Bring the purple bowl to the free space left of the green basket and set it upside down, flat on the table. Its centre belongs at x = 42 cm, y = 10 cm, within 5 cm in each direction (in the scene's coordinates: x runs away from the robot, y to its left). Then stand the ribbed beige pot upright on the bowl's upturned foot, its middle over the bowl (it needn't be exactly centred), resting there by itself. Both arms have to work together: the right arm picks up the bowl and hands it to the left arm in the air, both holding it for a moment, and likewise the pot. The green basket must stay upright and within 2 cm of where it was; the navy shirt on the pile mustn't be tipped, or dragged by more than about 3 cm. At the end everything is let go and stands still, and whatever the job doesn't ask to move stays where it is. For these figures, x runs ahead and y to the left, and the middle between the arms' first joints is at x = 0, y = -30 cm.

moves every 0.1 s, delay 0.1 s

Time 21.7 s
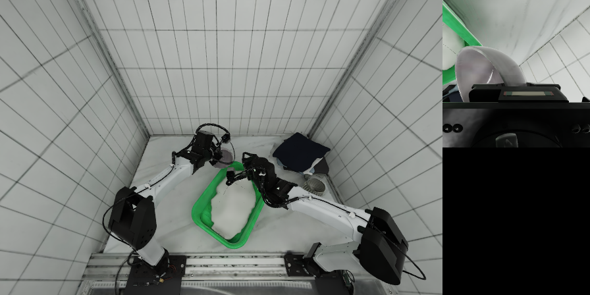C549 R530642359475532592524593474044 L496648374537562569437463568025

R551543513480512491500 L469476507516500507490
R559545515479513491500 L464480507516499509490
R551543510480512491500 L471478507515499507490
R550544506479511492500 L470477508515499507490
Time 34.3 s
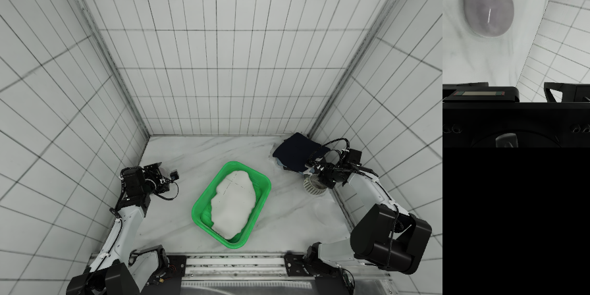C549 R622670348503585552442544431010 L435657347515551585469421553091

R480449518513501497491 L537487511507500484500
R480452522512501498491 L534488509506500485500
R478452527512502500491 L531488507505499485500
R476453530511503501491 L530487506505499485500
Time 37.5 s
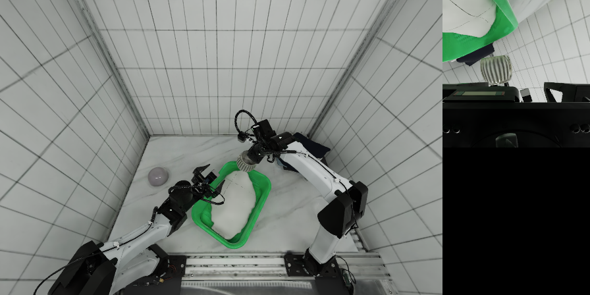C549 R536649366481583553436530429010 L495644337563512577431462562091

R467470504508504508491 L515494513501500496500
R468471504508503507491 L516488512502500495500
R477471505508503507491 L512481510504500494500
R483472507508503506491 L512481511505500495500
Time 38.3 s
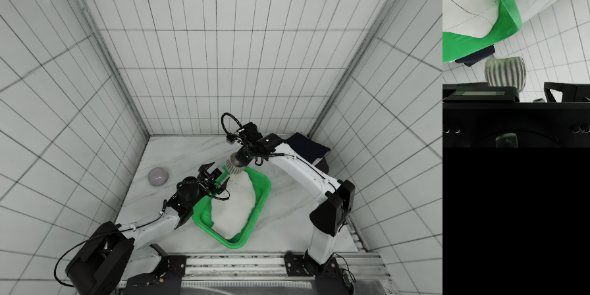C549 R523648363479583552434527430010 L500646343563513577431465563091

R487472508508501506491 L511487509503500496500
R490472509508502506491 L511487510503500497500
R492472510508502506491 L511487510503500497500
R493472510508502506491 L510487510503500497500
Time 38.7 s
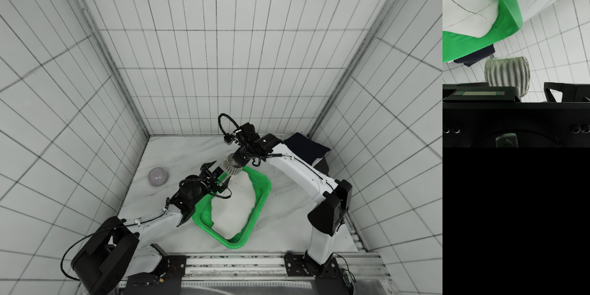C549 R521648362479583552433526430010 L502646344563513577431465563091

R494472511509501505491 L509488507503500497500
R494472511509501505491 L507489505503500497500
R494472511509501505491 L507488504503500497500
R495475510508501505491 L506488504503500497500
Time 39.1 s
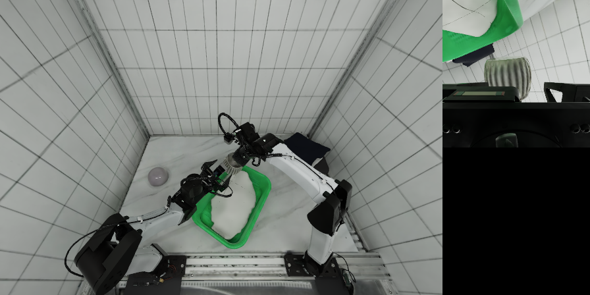C549 R520647362478582553433527431010 L502646345563512577430465563091

R496483507506500504491 L506489504503500497500
R497490504504500503491 L505490503502500498500
R498493503503500502491 L503493502
R499494502 L501496501
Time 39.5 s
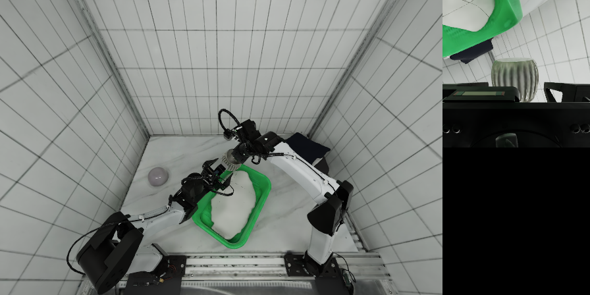C549 R519643364476579557432528433010 L504644346563510577430465562091

R500495500
R500496499
R501497499
R501497498
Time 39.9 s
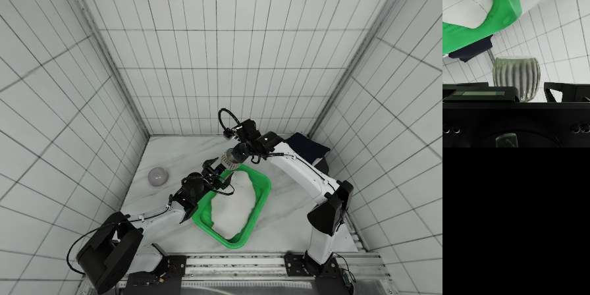C549 R519642365476578558431528433010 L504643346563509577430465562091

R501497498
R501498498
R501498498
R501498498
R501498498
R501499499
hold
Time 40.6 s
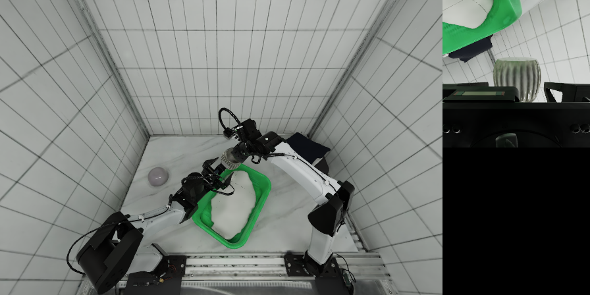C549 R519641365475577558431528433010 L504643346563509577430465562091

R501502500
R501503500
R501503500
R501503500
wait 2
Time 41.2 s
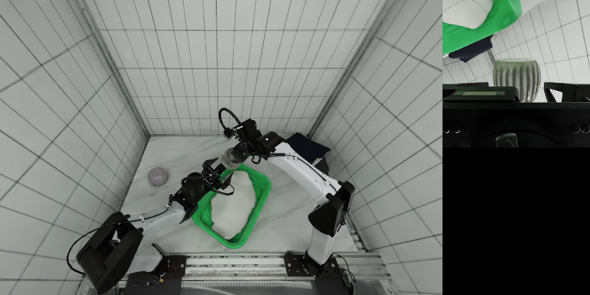C549 R519642365475577558431528433010 L504643346563509577430465562091

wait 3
L501500502
L503499503
L505498505
L506498507
L507500508
L506502506
L506502506
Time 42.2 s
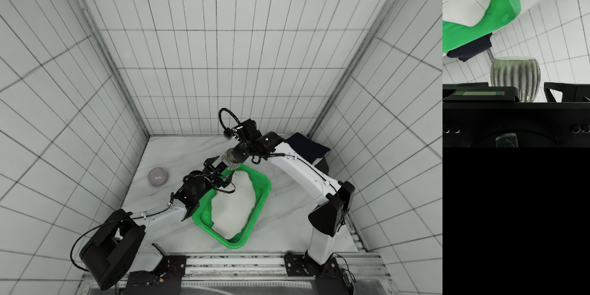C549 R519642365475578558431528433010 L505642348563509577430465562091

L507501506
L508500507
L507501506
L507502506
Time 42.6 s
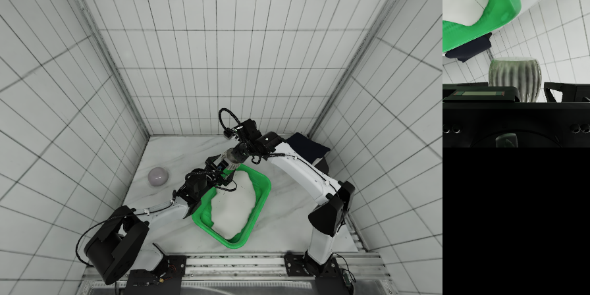C549 R519642365475578558431528433010 L507642350563509577430465562091

L507502506
L508501507
L507501506
L507501507
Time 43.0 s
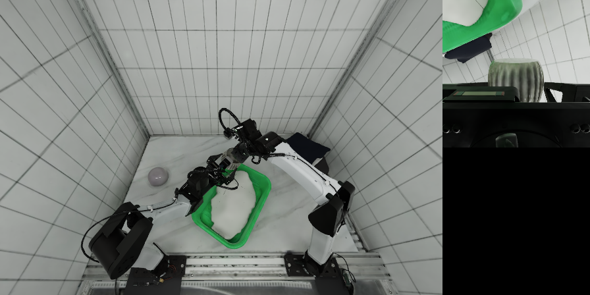C549 R519642365475577558431529433010 L509643352563510577430465562091

L507500508
R499500498 L508500509
R498501498 L507500508
R496501496 L507500508
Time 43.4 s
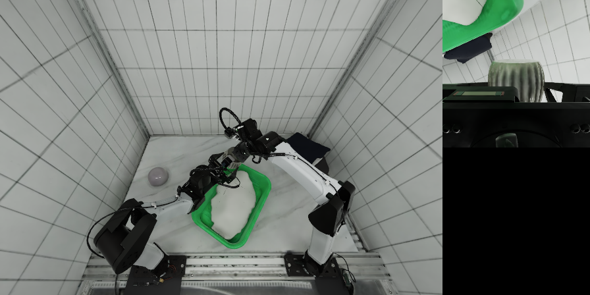C549 R521641366478577560431531435010 L510643354564510577430465562092

R494501495498498501491 L507500508
R493501494497498502491 L500500500
R492502493497498502491 L500500500
R492502493497497502491
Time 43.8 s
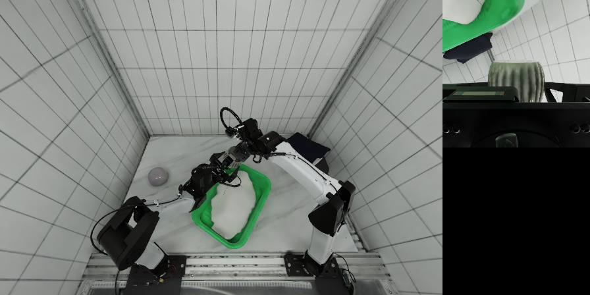C549 R522641367479577561430532436010 L512643355564510576430465563092

R492502493497498502491
R492502493497498502491 L499500500500500500460
R492501494497498502491 L499500500500500500460
R492501494497498502491 L499500500500500500460
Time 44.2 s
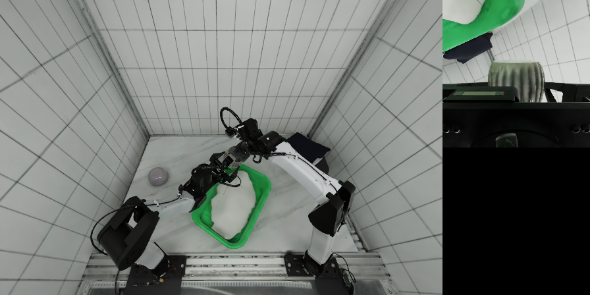C549 R522641367479577561430532436010 L512643355564510576430465563092

R492501494497498502491
R492501494497498502491
R492501494497498502491
R492501494497498502491
R492501494497498502491
R492501494497497502491
R492501494497497502491
R492501494497497502491
R492501494497497502491
R492501494497497502491
R492501494497497502525
R492501494497497502525
R493501495498498502519
R503501502 L499496500
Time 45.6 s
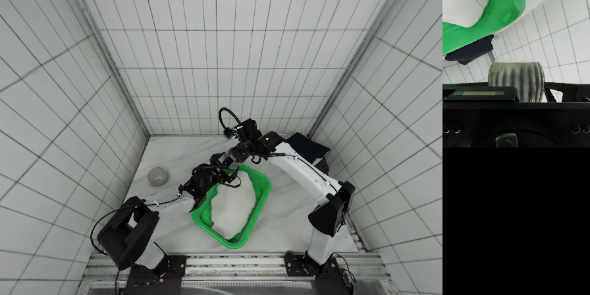C549 R519641364475578558431528433033 L512644355564512576431465563092

R503502503 L499496500
R503502503 L499496500
R505498501 L499496500
R506495499 L499496500
R511484493 L496497500
R517475487 L492498500501498499490
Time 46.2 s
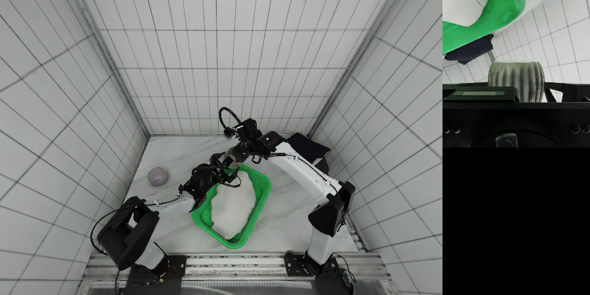C549 R519640364475577558431528433034 L512644355564511576431465563092

R524473482 L478502499499496497490
R531472480501502498500 L464502499498494496490
R535478485503503496500 L460496499499494494490
R538490489502504495500 L460487499502494492490
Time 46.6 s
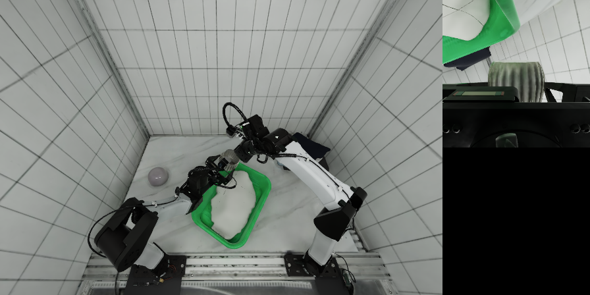C549 R520632358469577556432523430034 L504649355560515579428467561092

R539503492501504493500 L463485497503496491490
R542511494500505492500 L462488495502496491490
R538511499501505492500 L471487495503498492490
R533508502502505493500 L472485496503498492490
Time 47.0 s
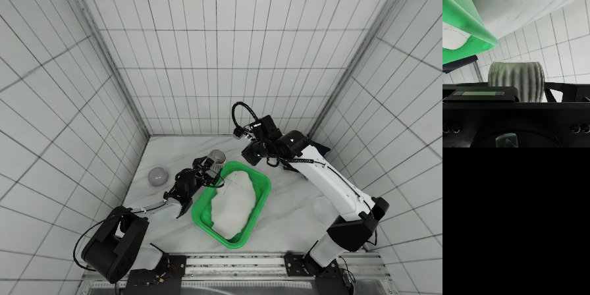C549 R527629352468577555432523430034 L489651356552516584420473554092

R528506504503504493500 L470485496503498492490
R527506505503504493500 L465487495503498492490
R525506507503505493500 L471487495503498493490
R523506508503505494500 L473489495503499493490
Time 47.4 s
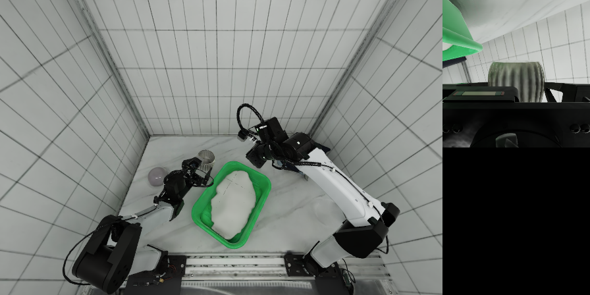C549 R530629349469578555433523430034 L476651356546515588415478548092

R521506509503505494500 L472490495503499493490
R520507510503505494500 L467492495503499493490
R519506511503505494500 L472490496503499494490
R519505511503505494500 L474489496503500494490
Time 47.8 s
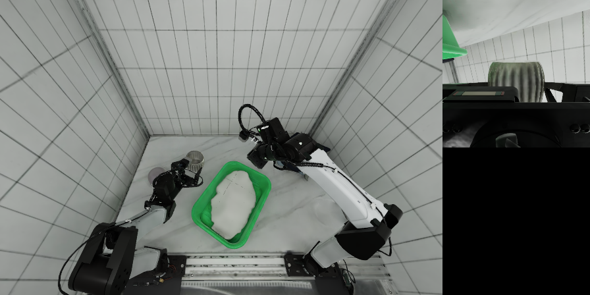C549 R531629349469578555433522429034 L463653356539515591411484542092

R519505511504505494500 L473489495504500494490
R516504510503505494500 L468492495503499494490
R511501508503504495500 L474492495503499495490
R506499506503503497500 L476491495503500495490
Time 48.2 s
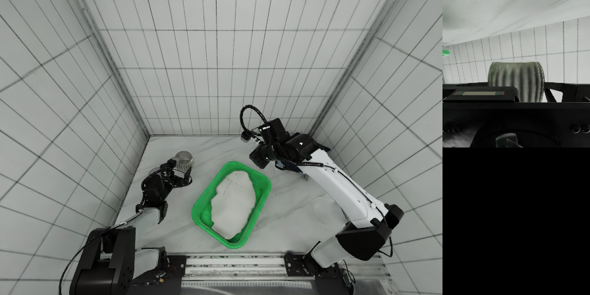C549 R534631350472578556432525431034 L450654356533515593407489535092

R503499504502502498500 L474491495503501495490
R502499503 L468493496502500495490
L475494497502500496490
L478497498502501496490
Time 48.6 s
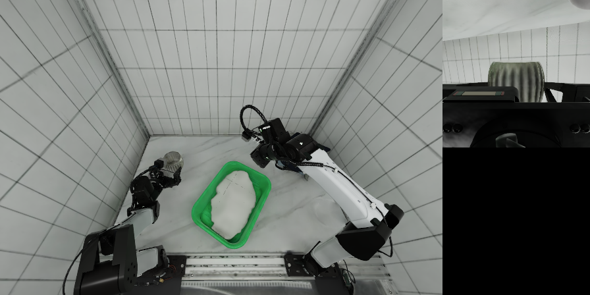C549 R536631351475578558431528433034 L438654355527514595404494528092

L476501499501502496490
L468504500501500495490
L477499500501501497490
L481500503503503498490
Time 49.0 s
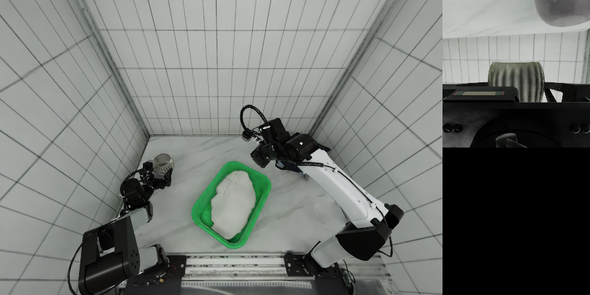C549 R536631351476578558431529433034 L426658354522516596402500522092

L481501505505505500490
L479505506504505500490
L478504505505505501490
L485498506506506502490
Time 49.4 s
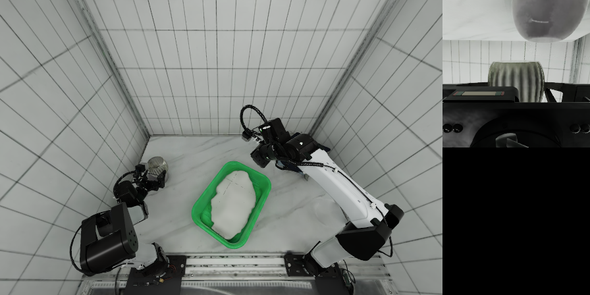C549 R536631351476578558431529433034 L417663354520517596402505519092

L489496506507507503490
L493497505506507504490
L495497504505506504490
L497496504505506504490
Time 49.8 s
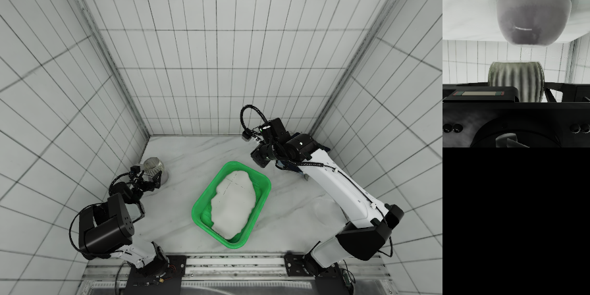C549 R536630351476577558431529433034 L412666355521515597402505521092

L498496504504505503490
L497498504504505503490
R499502499 L496499503503505503490
R499502499 L496500503503505503490
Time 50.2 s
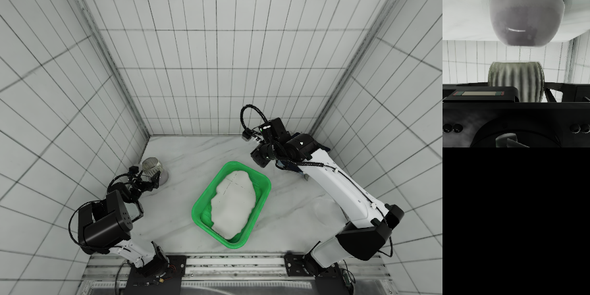C549 R536630351476577558431529433034 L410666355522514597402504522092

R499502499 L497499503503504502490
R499502499 L500498502503504502490
L502497502503504502490
L503496502502504502490
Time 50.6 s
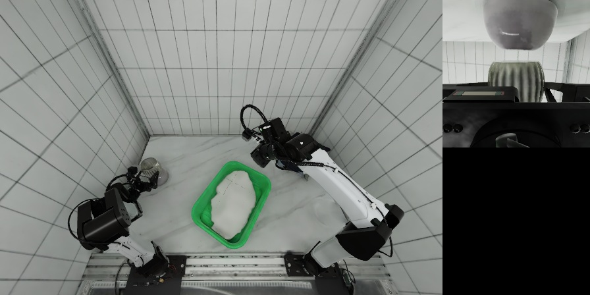C549 R536630351476577558431529433034 L408667356522514597402503522092

L503497502502504502490
L503497502502504501490
L503497502502504501490
L503498502501504501490
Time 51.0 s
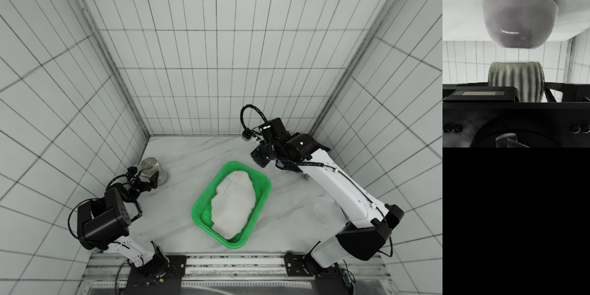C549 R536630351475577558431529433034 L408667356523513596403503523092

L502499501
hold
hold
L500502499
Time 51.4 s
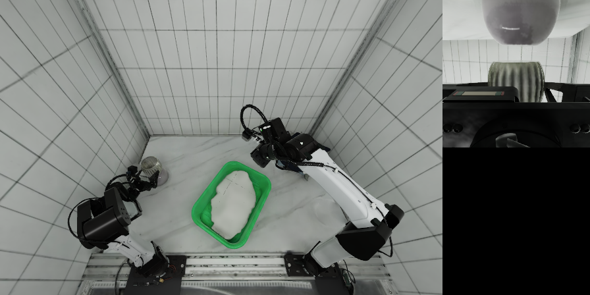C549 R536630351475577558431528433034 L409666356526511596403501526092

L500502500
L499502500
L500502500
hold
hold
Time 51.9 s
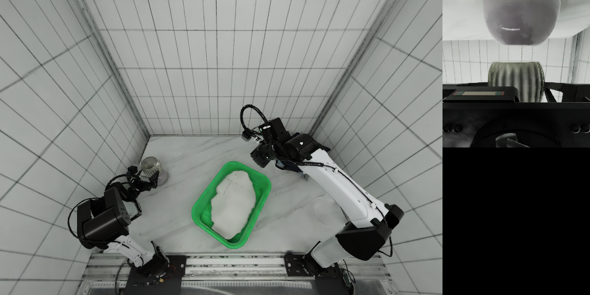C549 R536630351475577558431528433034 L409666356526512596404501526092

hold
hold
hold
hold
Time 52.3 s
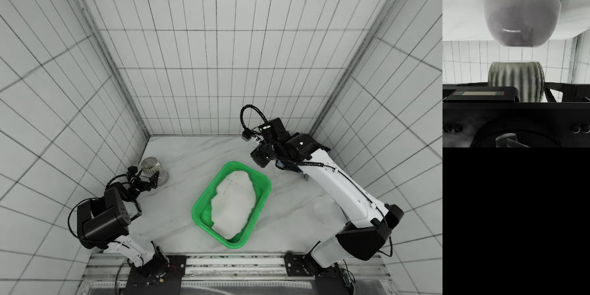C549 R536630351475577558431528433034 L409667356526512596404502526092

hold
L498502500
L498505501
L499505501
L499506501
L499504501
L499504500503499502490
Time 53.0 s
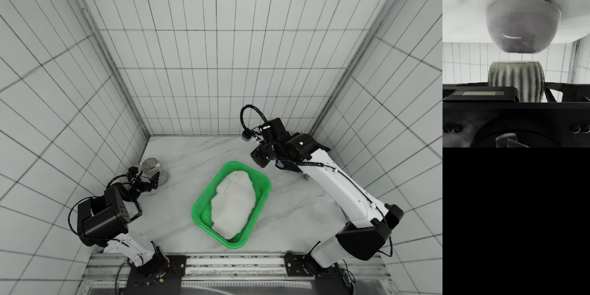C549 R536630351476578558431528433034 L409669356526514595404504526092

L499505500503499502490
L499505500503499502490
L499503499
L500504499
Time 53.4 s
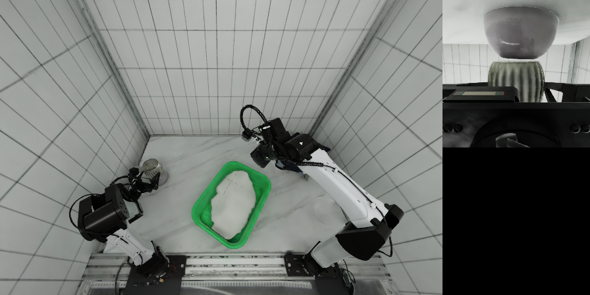C549 R536631351476578558431528433034 L408671357526513596404503526092

L500505499
L500505498
L500506498
L501509498
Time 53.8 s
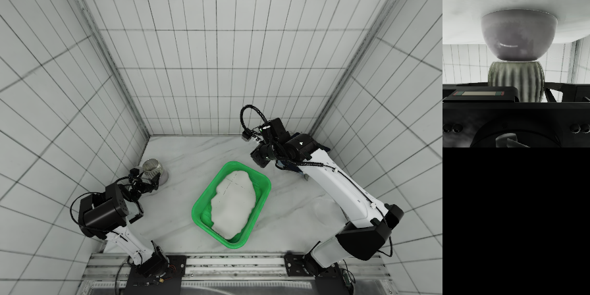C549 R536631351476578558431528433034 L408672357526511596404501526092

L501509498
L501512497
L501515497498499498490
L501515497497499498490
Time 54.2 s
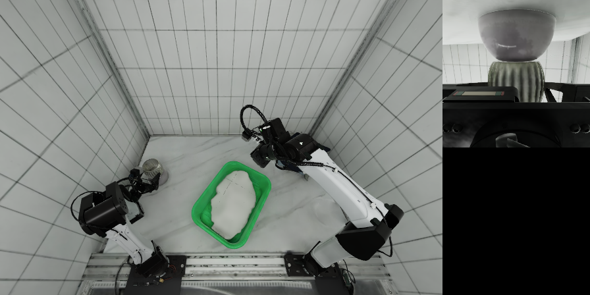C549 R536631351476578558431528433034 L408672357526509596404498526092

L501518497496499497490
L501521496495499496490
L500500500500500500490
L500500500500500500490
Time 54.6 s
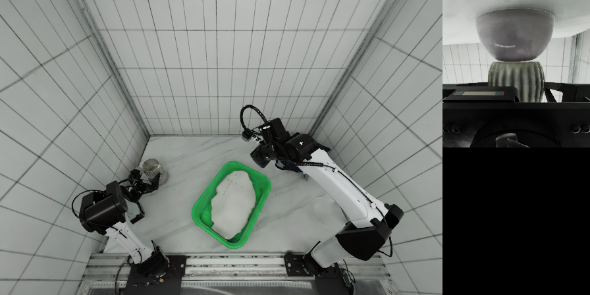C549 R536631351476578558431528433034 L408672357526507596404496527092

hold
hold
L501501499499500499514
hold
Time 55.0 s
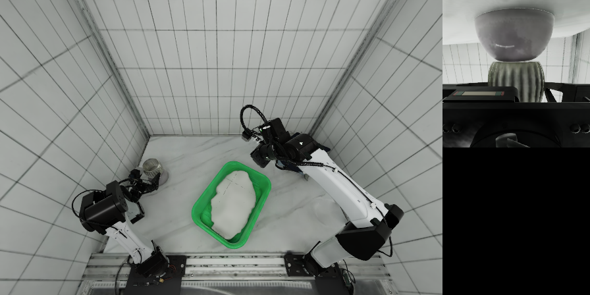C549 R536631351476578558431528433034 L408672357526507596404496527092

hold
hold
hold
hold
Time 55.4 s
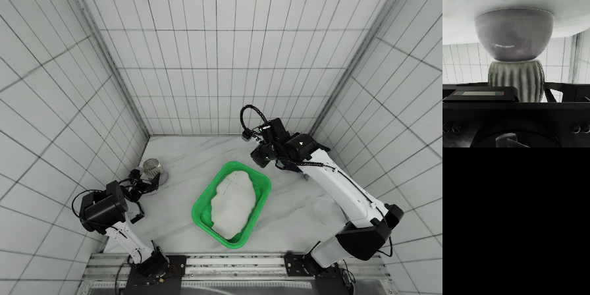C549 R536631351476578558431528433034 L408672357526507596404496527092

L499501494
L498501489
L496498479
L496495471
L496487466
